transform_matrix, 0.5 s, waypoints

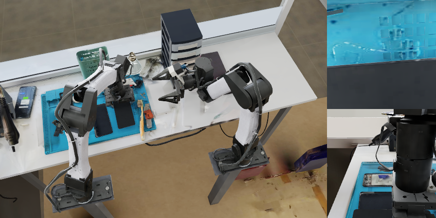R 289 -42 176, -2 100 0, 100 2 1, 91. L 338 111 37, 2 -4 -100, -2 -100 4, 73. Camera -341 85 1106, 50 -11 -86, -23 -97 0
right matrix: -0.007 1.000 -0.018 0.289 0.003 0.018 1.000 -0.042 1.000 0.007 -0.003 0.176; gripper: 0.091
left matrix: 1.000 -0.015 0.019 0.338 -0.015 -0.999 -0.044 0.111 0.020 0.044 -0.999 0.037; gripper: 0.073

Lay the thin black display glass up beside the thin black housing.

right matrix: 0.021 1.000 -0.005 0.290 0.008 0.005 1.000 -0.041 1.000 -0.021 -0.008 0.172; gripper: 0.092
left matrix: 0.999 -0.002 -0.039 0.330 -0.002 -1.000 -0.003 0.116 -0.039 0.003 -0.999 0.010; gripper: 0.055
